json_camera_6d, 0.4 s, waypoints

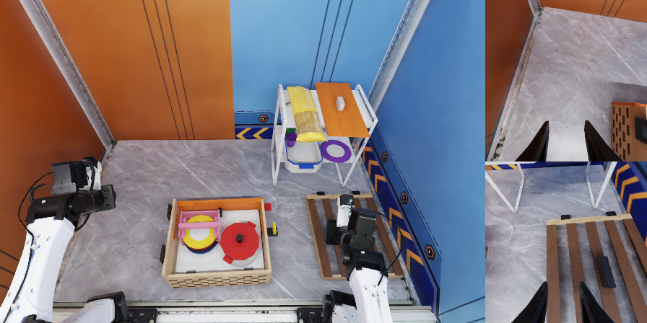R 293 197 825, 5 -13 99, 100 6 -4, 36. L -406 105 777, -11 3 99, 98 -15 11, 40. Camera 891, -1 -65 -76
{"right": {"position": [0.293, 0.197, 0.825], "rotation": [0.050, -0.990, -0.129, 0.998, 0.056, -0.042], "gripper": 0.036}, "left": {"position": [-0.406, 0.105, 0.777], "rotation": [-0.149, -0.989, 0.019, 0.983, -0.146, 0.110], "gripper": 0.040}}

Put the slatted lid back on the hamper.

{"right": {"position": [0.340, 0.191, 0.849], "rotation": [-0.034, -0.986, -0.165, 0.999, -0.036, 0.007], "gripper": 0.036}, "left": {"position": [-0.406, 0.105, 0.777], "rotation": [-0.149, -0.989, 0.019, 0.983, -0.146, 0.110], "gripper": 0.040}}
